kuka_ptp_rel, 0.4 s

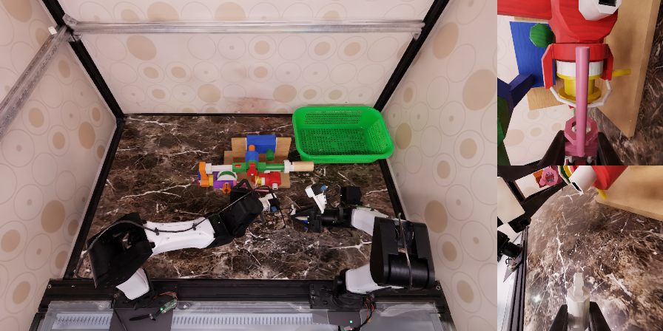R joints -1 87 29 -19 -70 -35, 235 -173 76, 19 93 -32, 68 -36 -64, 15. L joints -61 97 50 12 -47 61, 315 -1 135, 92 -13 -38, -38 0 -92, 25. Camera -89 -15 912, 53 0 -85, 0 -100 0

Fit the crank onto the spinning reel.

R: GRIP(0.0)
L: PTP_REL {A1 0.14, A2 -0.17, A3 -0.42, A4 0.21, A5 0.10, A6 0.10}
L: GRIP(0.0)
